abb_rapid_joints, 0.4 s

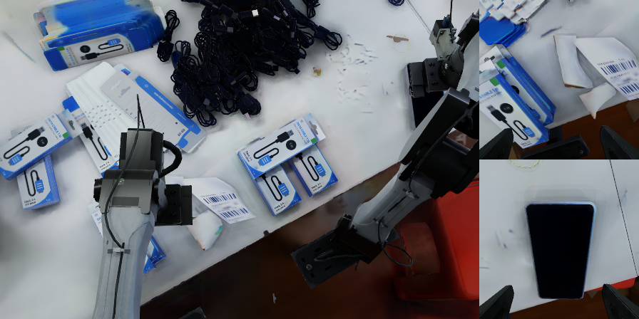R joints -60 114 86 -64 0 -34, 182 -526 65, -1 2 -100, -44 -90 -2, 92. L joints -31 89 73 -75 0 -3, 229 76 139, -1 1 -100, -46 -89 -1, 87. Camera 75 -6 1078, 17 -10 -98, -49 -87 0
T_ROB_R: MoveAbsJ [-60.1,113.8,86.3,-63.9,-0.3,-34.3], vmax, fine, tool0;
T_ROB_R: g_MoveTo 92.2;
T_ROB_L: MoveAbsJ [-30.6,88.9,73.4,-74.8,-0.3,-3.4], vmax, fine, tool0;
T_ROB_L: g_MoveTo 86.8;

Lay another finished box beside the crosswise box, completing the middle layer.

T_ROB_L: MoveAbsJ [-8.0,79.9,62.5,-73.2,-0.1,-5.7], vmax, fine, tool0;
T_ROB_L: g_MoveTo 87.6;
